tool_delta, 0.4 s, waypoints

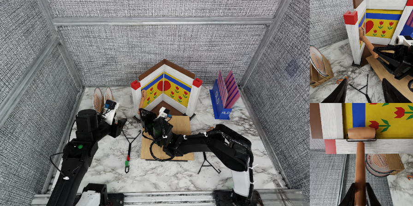R -68 659 507, -53 0 85, 0 100 0, 18. L -158 607 433, 43 42 80, 88 1 -48, 56. Camera 873, 0 76 65, 100 0 0

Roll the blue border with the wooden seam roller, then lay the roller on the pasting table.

R494496509503494498486 L500500500500499500499
